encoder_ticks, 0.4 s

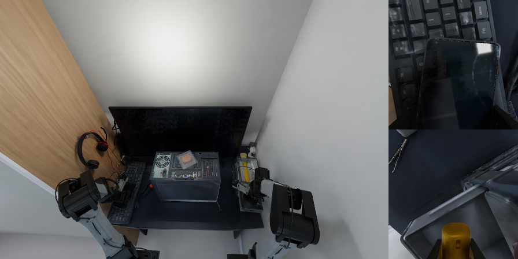R joints -12 100 44 -24 -10 -70, 294 -285 119, 20 13 -97, 84 -53 11, 28. L joints 39 123 49 1 20 46, 314 434 49, 44 -8 -90, -17 -99 1, 77. Camera -44 -24 984, 70 4 -71, 4 -100 -2
1909,3191,2548,1780,1940,1252,28,2496,3445,2607,2062,2273,2571,77

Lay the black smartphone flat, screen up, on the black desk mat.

1895,3303,2552,1882,1927,1248,17,2498,3401,2604,2054,2276,2572,67
